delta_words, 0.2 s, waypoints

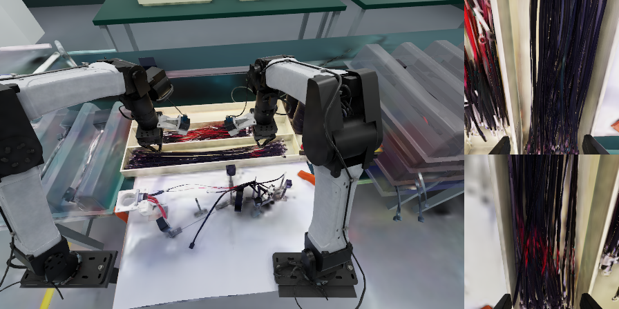R 88 507 433, -2 100 -2, -12 2 99, 56. L -241 504 413, -1 100 0, 12 0 -99, 60. Camera 607, 0 81 59, 100 0 0

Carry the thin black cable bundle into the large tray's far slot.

R left 7 up 5 away 4 tipaway 1 cw 1 tipright 1 open 1 L right 0 close 1
